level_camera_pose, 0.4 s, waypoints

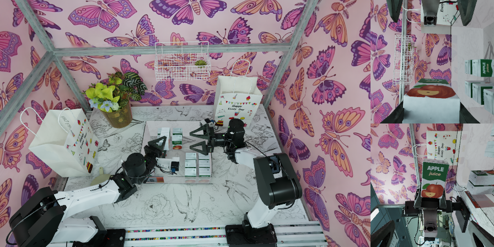R 25 681 451, -100 1 -4, 1 100 -4, 92. L -91 682 442, 49 10 87, -1 99 -10, 50. Camera 919, -1 78 62, 100 1 0
R506670363400501496501600496092 L477670360549510587499599490050

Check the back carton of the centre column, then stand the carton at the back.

L479670352587506549497600494040
